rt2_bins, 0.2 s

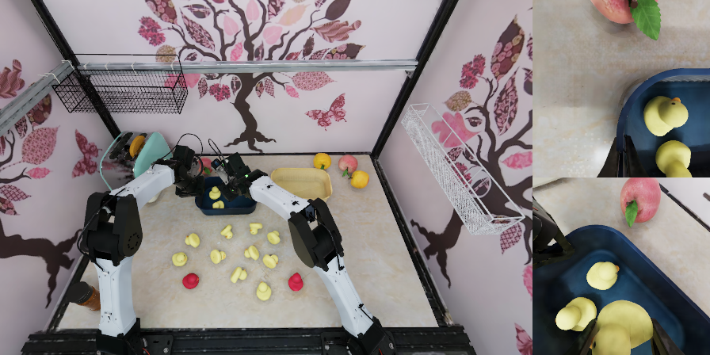R 494 84 88, 50 43 -75, 73 -67 10, 49. L 501 205 51, 34 -10 -93, 2 -99 12, 6. Camera -64 -53 796, 65 -1 -76, -2 -100 0

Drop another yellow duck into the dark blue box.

0 128 128 127 128 128 129 236 128 128 128 128 128 128 255
